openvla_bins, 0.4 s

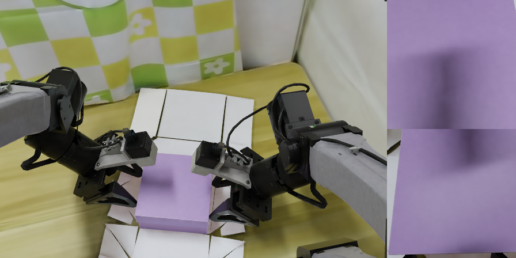R 40 115 737, -68 39 62, 12 -78 61, 60. L -101 97 755, 67 51 53, -10 78 -62, 57. Camera 726, 0 -57 -82

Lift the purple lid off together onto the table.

128 128 128 128 127 128 167 128 128 128 128 127 128 160
